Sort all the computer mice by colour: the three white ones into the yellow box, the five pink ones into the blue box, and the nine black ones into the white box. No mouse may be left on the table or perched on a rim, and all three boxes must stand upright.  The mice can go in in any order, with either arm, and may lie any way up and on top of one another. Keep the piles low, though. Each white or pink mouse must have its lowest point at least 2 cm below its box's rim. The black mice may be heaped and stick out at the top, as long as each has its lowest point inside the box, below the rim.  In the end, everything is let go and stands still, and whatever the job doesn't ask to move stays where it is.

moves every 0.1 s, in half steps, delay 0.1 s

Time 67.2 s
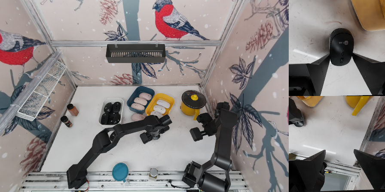C549 R581675332498598518595497530076 L516711349513596523587477545054

R395524559513432494460 L429404523495472497490
R391524564515428493460 L401424528491460497490
R387526564517426491460 L378458536492450491490
R389526564517428491476 L370476537496448487490
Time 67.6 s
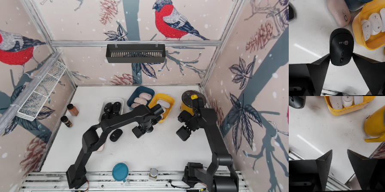C549 R560680345492597525571488569029 L501694353511597523574477563054

R387526563518428489500 L368492537500446486490
R387524563520430488500 L367500538500446486490
R387524564522430488500 L366506536502446486490
R387524564522430488500 L367508538502446486490
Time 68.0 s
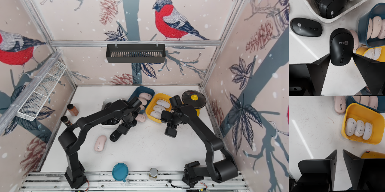C549 R537685358485594531529474592015 L475692361511596527543471585054

R387522564524430486500 L368508537502446486490
R389522564527430483500 L370506537502446487490
R389522564529432483500 L397504528502458489490
R387522564529434483500 L425502521503470493490
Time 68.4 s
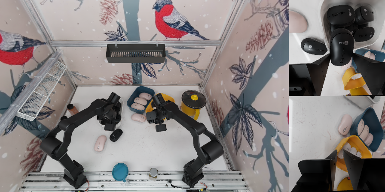C549 R514690372477590537479459589015 L449693368509594532507467594054

R389520562529436483500 L463500511503484495490
R393522559529438481500 L489500504
R415516549526450485500
R438510537520464488500
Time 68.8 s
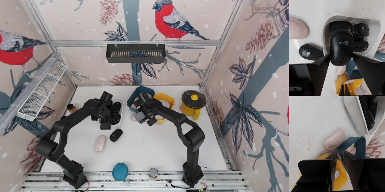C549 R492695383469586542440449561015 L443693370508594534496466594054

R471506519509484494500
R489502506504494497500
hold
hold
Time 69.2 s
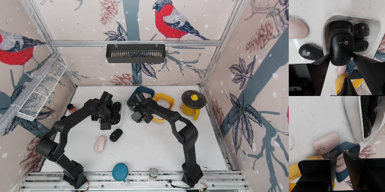C549 R486696387467584543431448550015 L443693370508594534496466594054

R498520502 L500512500504502497490
R496542503 L500522502509504492490
R498546500 L498524500507502493490
R498536500 L500520498505502495490
R498522500 L500510500502500498514
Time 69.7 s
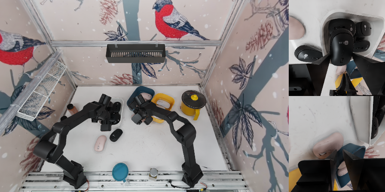C549 R486703387467584543431448550015 L443696370513592538496462593054

R500516500 L500506500500500500514
R501508496 L500484500500500500511
R502506489 L500468498
R502508477 L501432496500496498500
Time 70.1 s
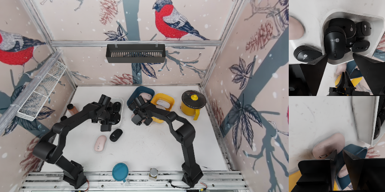C549 R486705387467583544432446550015 L443695370513591539496462592065

R500506467 L502406487497490494500
R500506464 L510442462487462484509
R502506463 L516490438477438474509
R502506467 L520546431473430472500
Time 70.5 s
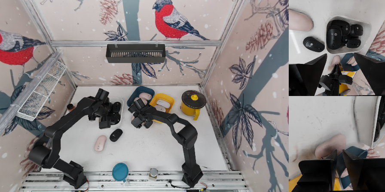C549 R486705382467583544432447550014 L444683366513592536478467592074

R503506471 L517568436475432474500
R503486481 L516582440478436478500
R501466492 L516578442478438479500
R500456498 L512562453483452485500
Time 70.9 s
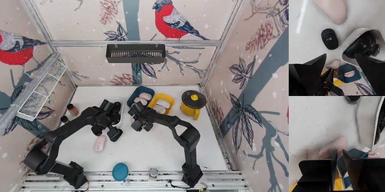C549 R486704377468584543431448550014 L448695353514595527433489574074

R500456502500502500500 L508546466488464490500
R500454500487520508500 L503524483493484497500
R502450500475538517500 L501508494498494498500
R502472502465558522540
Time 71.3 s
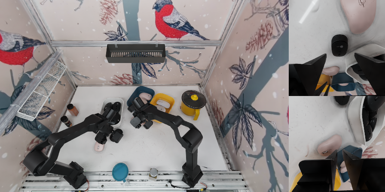C549 R486695377469585542437449559014 L450703347514596523419498558074

R502498502459568523540
R504520501457572522540
R502524502459572519524
R500524502462570517511
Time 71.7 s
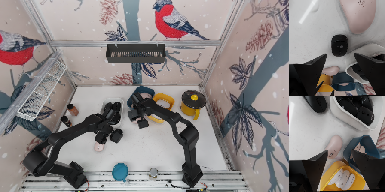C549 R488696378474591532481463591068 L450703347514596523419498559074

R502524502464568514500
R502520500471554511500
R502516500479542508500
R500506500490520504500
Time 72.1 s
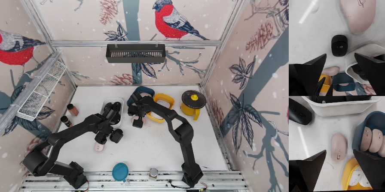C549 R490701378478595522524484596073 L450703347514596523419498559074

R500500502496506503500
hold
hold
hold
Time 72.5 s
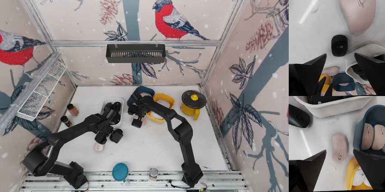C549 R490701378478595520530487595073 L450703347514596523419498559074

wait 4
R498504502506500497500 L500520502500502500500
R499508504510500496500 L503538504
R498512511515502495500 L500546502
R498516514519504495500 L500540500
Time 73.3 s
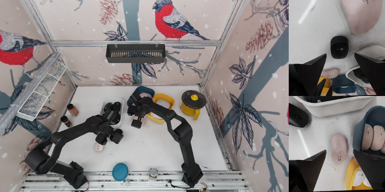C549 R489702378479595524529483594073 L450707347514596523419498559074

R500528510513502496500 L500534498
R501542504506500497500 L500532498
R502540500 L500524500
R500536498 L500518500
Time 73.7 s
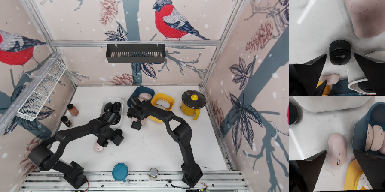C549 R489708379482593531530475592073 L450714347514596523419498559074

R500522500 L500508500498502502472
R500516502 L500504500498502502472
R502508500500502500472 L502484498500502500485
R502502498500500500472 L501466494500500500491
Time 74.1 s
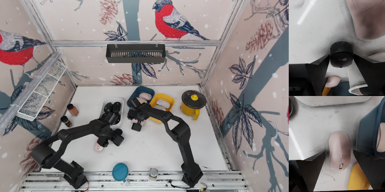C549 R489713379482593531530475592067 L450715347514596522420498559056

R502482500500500500484 L504454497500500500491
R500466502500500500491 L502454500500500500491
R500426502502500502491 L500428502
R500400502500500502491 L497402505500502500490
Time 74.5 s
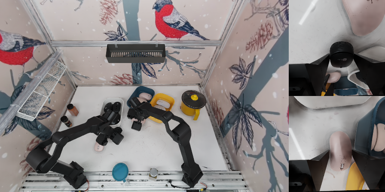C549 R489708379482593531530475592055 L450706347514596522420498560056

R506390532509502503490 L492394536504518499490
R512396559517506505490 L485404564506530501490
R519430594526508508490 L481436601514544500490
R523462618530508507490 L478468616516552501490
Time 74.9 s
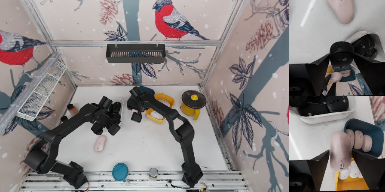C549 R490689387480590538533469589055 L448687356517596523428496570056

R526492627534510506490 L475498624518554501490
R526504627536510506490 L475508626520556500490
R524510624533510504490 L475518624520554500490
R523508622531510505490 L477518626522552500490
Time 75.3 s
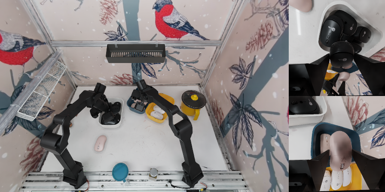C549 R495688412479578559539452578055 L443687381527592527459486590056

R517504597525508504490 L477520624526550499490
R512502571521506502490 L478518620526550499490
R506500533510502500490 L480514595522538500490
R502498512 L488510569516530501490
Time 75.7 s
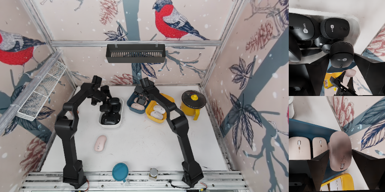C549 R499690429481568571544441568055 L438692404538587530490471595056

L494506534508514501490
L498502511
hold
hold
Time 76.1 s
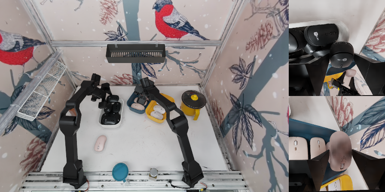C549 R499690429481568571543441568055 L436693411541586531499467594056

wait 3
R500514500496500499490 L502512500496500501490
R500528500493500497490 L502522500492500503490
R500550500487500494490 L502522500492500501490
R500562500484500493490 L500518500
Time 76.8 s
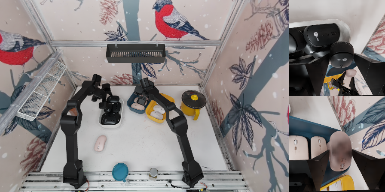C549 R499693429482570569543442569055 L437696411540587528500469595056

R500546500489500496490 L500510502498500500514
R498528500 L498506500498500500512
R498508500500500500514 L498486500506498499509
R500504500500500500512 L498472500512498498500
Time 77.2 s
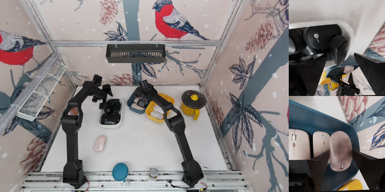C549 R499701429484575565541445573056 L437697411540587527500470596067

R500488498505498503509 L497452470514514510500
R498470500511498504500 L492438441512528522500
R516444475503500504500 L487464403517548538508
R532424450490504502500 L484500375520560547508
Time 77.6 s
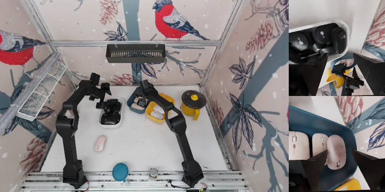C549 R499698429482572567542444571065 L436687403536588531515462591069

R553436418478506500500 L483526367525568550500
R566458399469508499500 L483530367525568550500
R576480387469508499511 L481536369523568551500
R577484385472510503511 L483538371521568551500
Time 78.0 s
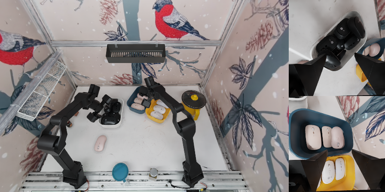C549 R510685413485581556545455577068 L432690377521592533565462565074

R575490385474510503505 L481542371515568552500
R575492385476510502500 L481540371513568551500
R577494383476508502500 L481538371511566549500
R579496383476510502500 L482538373511566549500
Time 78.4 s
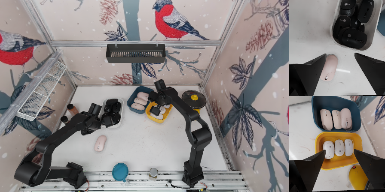C549 R528682387487590541552471580076 L428698348505592538598489515074

R577498383476510500500 L487530401507552539500
R577496383476510500500 L489522427505540530500
R577494385476510502500 L494510465503518516500
R577494383476510502500 L498504488501506504500
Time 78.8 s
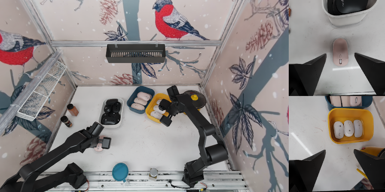C549 R541680366489595529558483580076 L426702333497591541599508488074

R575494385478510502500
R574494388478510502500
R559498410482508501500
R545498433488506502500
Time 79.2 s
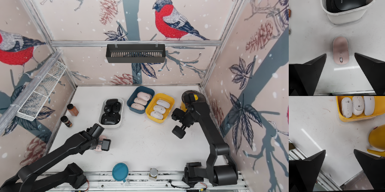C549 R557678342489598514564497577076 L426702333497591541599509487074

R520498466
R506500489
hold
hold
